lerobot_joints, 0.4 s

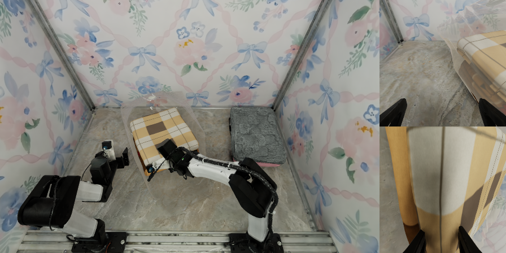R joints 52 107 73 -15 18 -71, 336 51 107, 61 31 -72, 64 33 69, 37. L joints -1 88 14 59 -6 1, 369 311 95, 96 8 -28, 7 -100 -2, 91. Camera -116 -47 881, 63 0 -78, 1 -100 0
{"right_j1.pos": 52.1, "right_j2.pos": 106.9, "right_j3.pos": 72.7, "right_j4.pos": -14.7, "right_j5.pos": 17.7, "right_j6.pos": -71.5, "right_grip.pos": 41, "left_j1.pos": -1.4, "left_j2.pos": 88.2, "left_j3.pos": 13.9, "left_j4.pos": 58.7, "left_j5.pos": -6.2, "left_j6.pos": 1.0, "left_grip.pos": 100}

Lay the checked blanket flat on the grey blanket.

{"right_j1.pos": 53.5, "right_j2.pos": 97.2, "right_j3.pos": 67.6, "right_j4.pos": -10.9, "right_j5.pos": 21.2, "right_j6.pos": -73.2, "right_grip.pos": 0, "left_j1.pos": -1.4, "left_j2.pos": 88.2, "left_j3.pos": 13.9, "left_j4.pos": 58.7, "left_j5.pos": -6.2, "left_j6.pos": 1.0, "left_grip.pos": 100}
